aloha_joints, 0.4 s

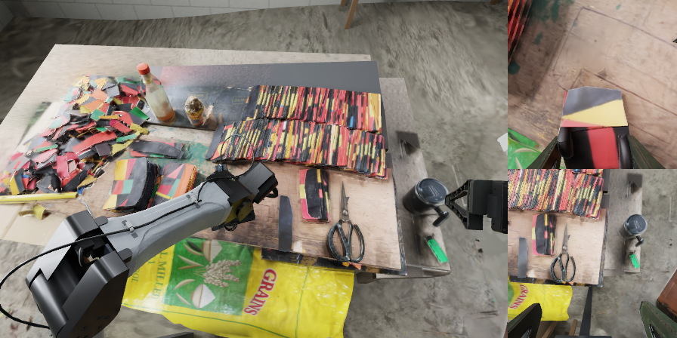R joints -12 77 98 -83 -7 -11, 280 -350 314, 47 2 -88, 1 -100 -2, 92. L joints -42 119 86 -53 -18 -61, 335 81 43, 26 18 -95, 35 -93 -8, 60. Camera 100 0 700, 49 3 -87, 6 -100 0
[-0.733, 2.069, 1.497, -0.922, -0.315, -1.066, 0.65, -0.215, 1.353, 1.719, -1.456, -0.122, -0.187, 1.00]

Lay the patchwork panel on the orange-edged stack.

[-0.702, 2.028, 1.901, -1.273, -0.300, -1.030, 0.60, -0.215, 1.353, 1.719, -1.456, -0.122, -0.187, 1.00]
